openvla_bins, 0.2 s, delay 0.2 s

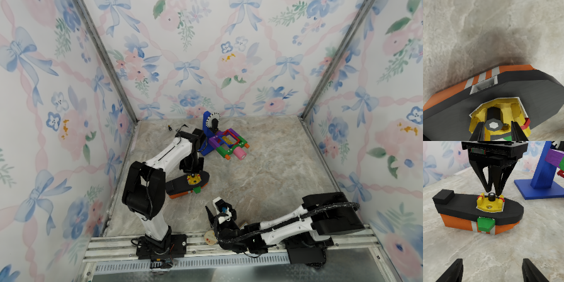R 9 265 724, -50 -49 71, 85 -41 32, 55. L -86 151 833, 0 63 78, 100 5 -3, 24. Camera 859, 1 -62 -78

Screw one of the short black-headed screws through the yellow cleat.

128 128 128 128 128 128 154 127 130 130 128 127 128 67
